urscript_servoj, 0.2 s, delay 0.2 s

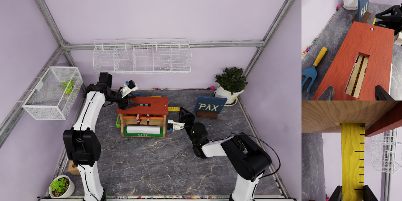R joints 28 110 41 69 10 -89, 452 -101 153, 96 30 1, -1 0 100, 27. L joints -2 118 115 -62 50 58, 467 159 232, 25 -78 -57, -95 -30 -1, 52. Camera -60 60 872, 64 1 -77, 0 -100 -2
servoj([0.4874, 1.9242, 0.7181, 1.2007, 0.1714, -1.5503]) # right
rq_move(177) # right
servoj([-0.0348, 2.0549, 2.0134, -1.0759, 0.8780, 1.0173]) # left
rq_move(107) # left

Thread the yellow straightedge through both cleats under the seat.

servoj([0.5181, 1.9372, 0.7423, 1.1831, 0.2002, -1.5461]) # right
rq_move(222) # right
rq_move(106) # left
